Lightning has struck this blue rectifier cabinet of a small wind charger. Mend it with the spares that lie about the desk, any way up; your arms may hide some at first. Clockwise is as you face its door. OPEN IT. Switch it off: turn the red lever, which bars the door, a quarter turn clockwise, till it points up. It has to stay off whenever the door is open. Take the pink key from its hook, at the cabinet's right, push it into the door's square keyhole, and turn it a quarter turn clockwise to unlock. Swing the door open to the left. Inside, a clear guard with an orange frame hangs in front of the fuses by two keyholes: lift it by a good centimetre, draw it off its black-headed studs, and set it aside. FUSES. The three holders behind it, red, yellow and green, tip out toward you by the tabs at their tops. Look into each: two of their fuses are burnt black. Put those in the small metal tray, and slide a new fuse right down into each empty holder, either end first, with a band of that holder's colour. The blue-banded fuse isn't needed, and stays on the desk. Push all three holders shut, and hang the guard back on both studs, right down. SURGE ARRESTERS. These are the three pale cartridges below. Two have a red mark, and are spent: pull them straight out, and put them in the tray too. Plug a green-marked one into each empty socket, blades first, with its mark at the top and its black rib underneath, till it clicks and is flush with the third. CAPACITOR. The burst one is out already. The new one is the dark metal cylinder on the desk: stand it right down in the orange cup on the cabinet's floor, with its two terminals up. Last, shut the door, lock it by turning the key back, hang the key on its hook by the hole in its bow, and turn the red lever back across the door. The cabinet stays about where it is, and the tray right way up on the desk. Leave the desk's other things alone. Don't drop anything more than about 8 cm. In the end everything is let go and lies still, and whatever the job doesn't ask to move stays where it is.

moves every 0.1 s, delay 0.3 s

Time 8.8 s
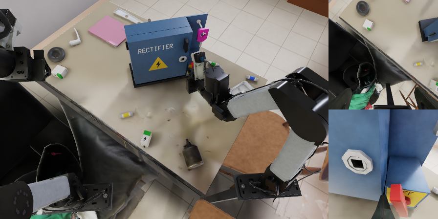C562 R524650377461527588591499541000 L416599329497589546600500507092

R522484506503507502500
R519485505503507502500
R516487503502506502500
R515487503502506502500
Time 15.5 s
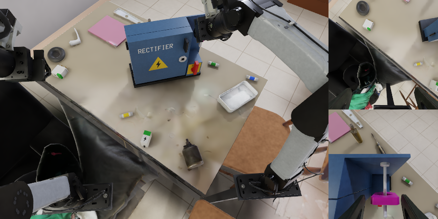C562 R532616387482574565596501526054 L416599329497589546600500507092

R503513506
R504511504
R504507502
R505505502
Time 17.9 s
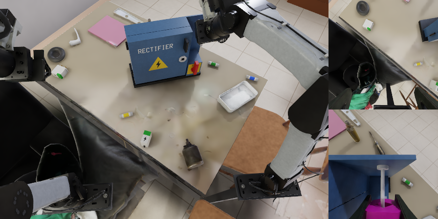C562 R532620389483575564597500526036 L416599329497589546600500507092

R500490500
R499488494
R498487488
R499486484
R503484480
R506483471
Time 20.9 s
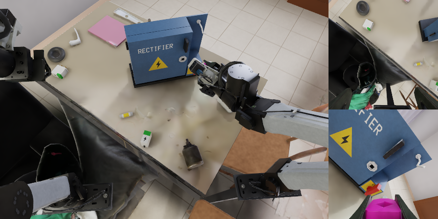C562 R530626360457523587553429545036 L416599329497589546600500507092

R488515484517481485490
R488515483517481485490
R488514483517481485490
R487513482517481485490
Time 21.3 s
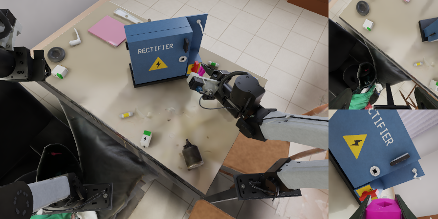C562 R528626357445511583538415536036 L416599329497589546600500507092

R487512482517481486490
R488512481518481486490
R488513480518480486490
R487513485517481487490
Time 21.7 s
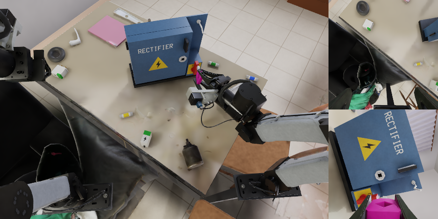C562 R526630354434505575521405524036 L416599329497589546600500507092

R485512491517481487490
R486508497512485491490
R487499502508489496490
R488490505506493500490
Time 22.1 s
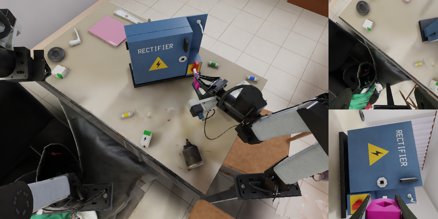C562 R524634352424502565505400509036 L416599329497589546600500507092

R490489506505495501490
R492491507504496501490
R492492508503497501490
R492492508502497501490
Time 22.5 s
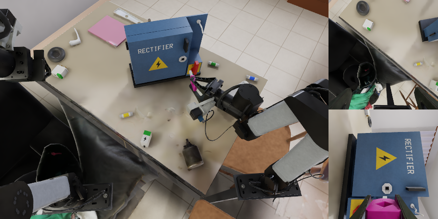C562 R522637352419504559498400503036 L416599329497589546600500507092

R493492505502497502490
R495493503502497502490
R495494501501497501490
R495491500502497502490
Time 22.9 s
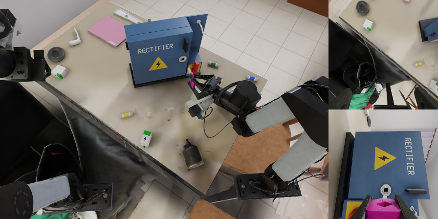C562 R521637355419503558498400502036 L416599329497589546600500507092

R495491500502497502490
R495490500502498502490
R496492500502498502490
R497494500
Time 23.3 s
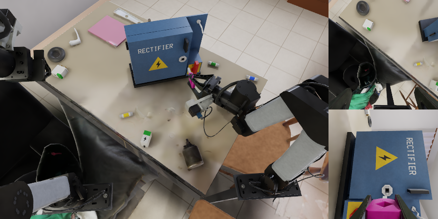C562 R521637355418503558497400502036 L416599329497589546600500507092

R498496499
hold
hold
hold
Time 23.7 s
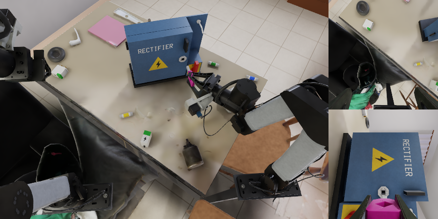C562 R520635356417501556498400500036 L416599329497589546600500507092

R498500505499501500490
R496500510499502500490
R497501509
R497505509
R498508510498502499490
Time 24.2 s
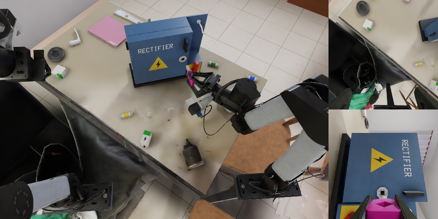C562 R520634356417500556499400499036 L416599329497589546600500507092

R497507511498503500490
R498507511498503500490
R498505511498503500490
R498504511499503500490
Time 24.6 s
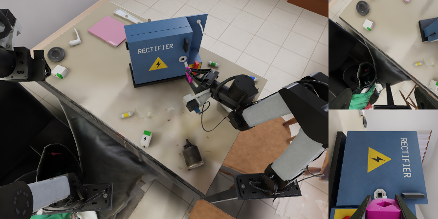C562 R518634359417499556500400499036 L416599329497589546600500507092

R498504509499503499490
R500506507498503499490
R500506505498503499490
R501507504498502499490
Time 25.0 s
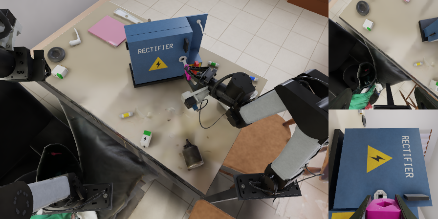C562 R517634361418499557500400499036 L416599329497589546600500507092

R501507503498502499490
R501506503498502499490
R501506502498502499490
R501505502
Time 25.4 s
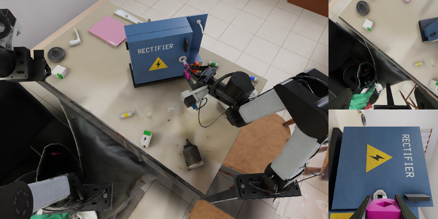C562 R517634362418499557500400499036 L416599329497589546600500507092

R500504502
R500503501
hold
hold
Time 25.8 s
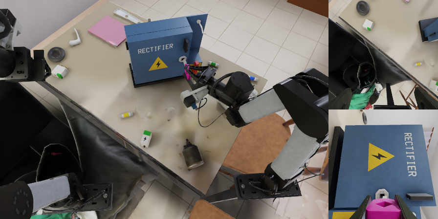C562 R517635363419500558500400500036 L416599329497589546600500507092

hold
R499500502
R500499505
R500499506
R500500507
R499500508
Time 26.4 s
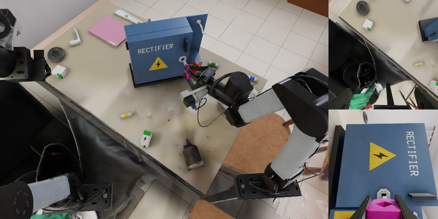C562 R517636363419501559500400500036 L416599329497589546600500507092

R499500506
R501499505
R502498502
R502498502
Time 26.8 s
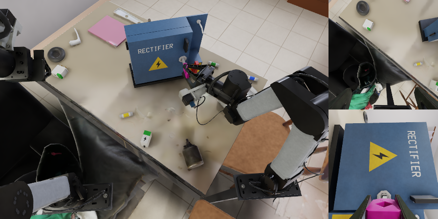C562 R516636365419501558499400501036 L416599329497589546600500507092

R502498502
R502498502
R502498501
R501498501
R501498500
R501498500
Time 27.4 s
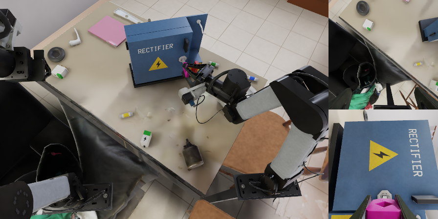C562 R516636366419501559499400501036 L416599329497589546600500507092

R501498500
hold
R501498501
hold
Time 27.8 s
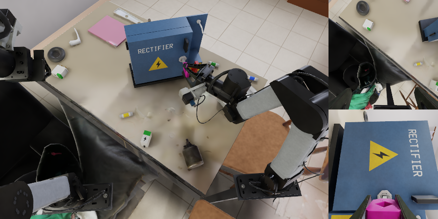C562 R516636366418501558499400501036 L416599329497589546600500507092

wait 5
R500499503
R499499506
R498498509
R497498511
R498498509
R499498506
R500499503
R499498502501501500514
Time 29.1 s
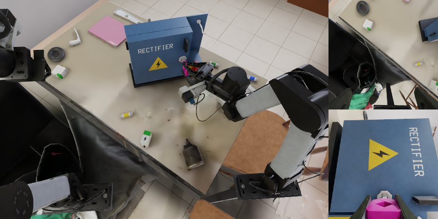C562 R516636368418501558499400501036 L416599329497589546600500507092

R499499502501501500511
R499500500500508500507
R499504497499515500500
R500505496498521499500
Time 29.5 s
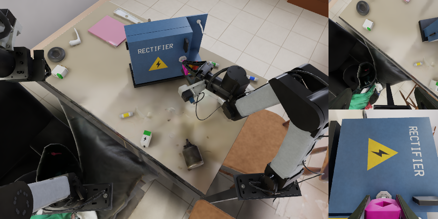C562 R516635369418500558500400500043 L416599329497589546600500507092

R504506495498525499500
R508505496498527499500
R511505497498528499500
R513505497498529499500
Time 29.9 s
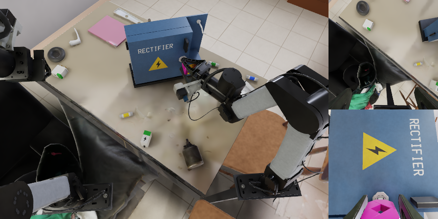C562 R514634370427499568501400499046 L416599329497589546600500507092

R515504497498529499500
R515505497498529498500
R515504498498529498500
R511503499499522498500
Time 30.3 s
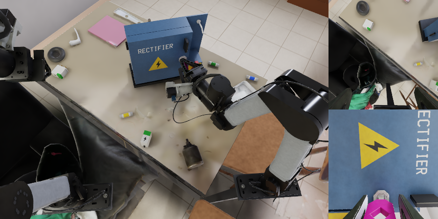C562 R514635369446499584501400500046 L416599329497589546600500507092

R510504500499514498500
R507508499499508497500
R505508498499505497500
R502508498499503497500
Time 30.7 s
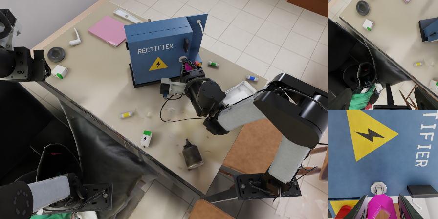C562 R516633369467499594502400499046 L416599329497589546600500507092

R499508497499501497500
R499507497499500497500
R497505497
R497504497
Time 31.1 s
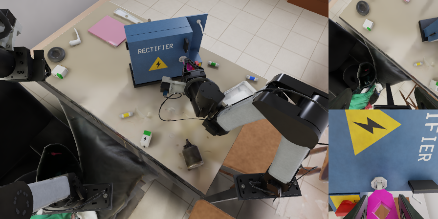C562 R519634370473499596501400500046 L416599329497589546600500507092

R498503497
R499503498
R499502499
R499502499
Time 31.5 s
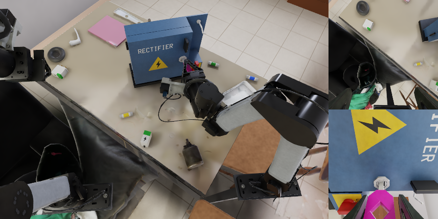C562 R518635369473500596500400500046 L416599329497589546600500507092

R500502499
R500502499
R500502499
R500502499
R500502499
R500502499
R500502499
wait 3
R500501500499500500478
R500500500500500500478
R500500500500500500489
R500500500500500500489
R500500500500500500489
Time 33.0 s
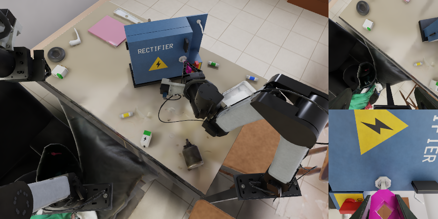C562 R518635369473501596499400500036 L416599329497589546600500507092

R500499500495500519490
R500500500489499538490
R500500500485499553490
R500500500483499561490
R500500500482498564490
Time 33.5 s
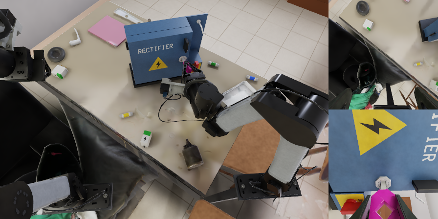C562 R518635369473500596506400502036 L416599329497589546600500507092

R500499500482498566490
R499499500482498567490
R499499500481498568490
R499499500481498568490
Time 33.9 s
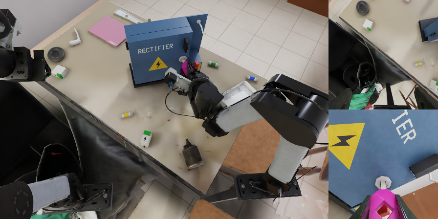C562 R519636369474499596558420515036 L416599329497589546600500507092

R499499500481498568490
R499499500487498550490
R499499500492499531490
R499499500496499516490
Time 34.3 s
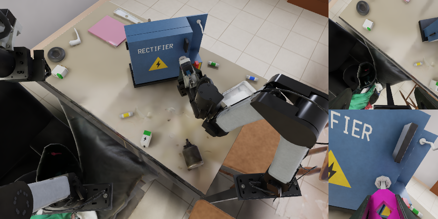C562 R519636369475498597594474524036 L416599329497589546600500507092

R499499500498499509490
R499499500499499505521
R499499500499499503521
R500499500500500502514
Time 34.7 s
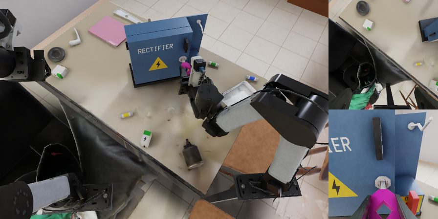C562 R519636369476497597597506524036 L416599329497589546600500507092

hold
hold
hold
R503500492501500497500
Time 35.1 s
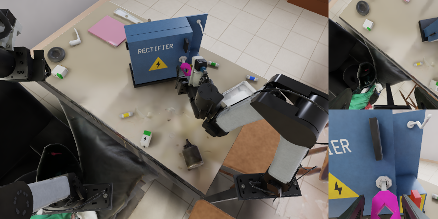C562 R519636369475497597596510525056 L416599329497589546600500507092

R505500483501500495500
R504499485501500495500
R506491485503501496500
R508485486504503497500
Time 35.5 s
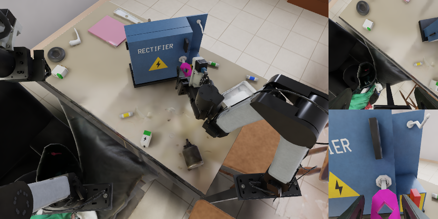C562 R519637368475497597596511525056 L416599329497589546600500507092

R508486485504503497500
R507487491504503498500
R508488493504503498500
R508489493503503498500
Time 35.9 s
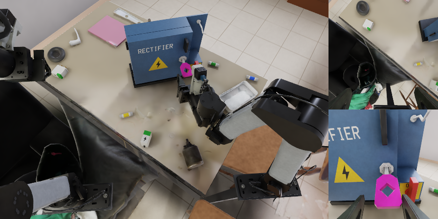C562 R519640362472500596596506528056 L416599329497589546600500507092

R507489492503503498500
R507488492503503498500
R507489492503503498500
R507488492504503498500
